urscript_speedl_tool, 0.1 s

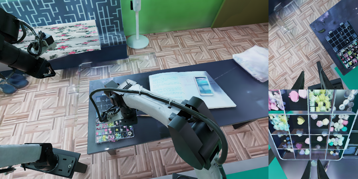R -21 633 238, 4 100 -2, -16 2 99, 9. L -320 410 344, 18 92 35, 90 -1 -44, 26. Camera 674, 0 84 55, 100 0 0

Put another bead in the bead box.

speedl(in_tool([0.001, -0.006, 0.027, 0.00, 0.00, 0.00]), a=5) # right
rq_move(255) # right
speedl(in_tool([0.000, 0.000, 0.000, 0.00, 0.00, 0.00]), a=5) # left
rq_move(181) # left
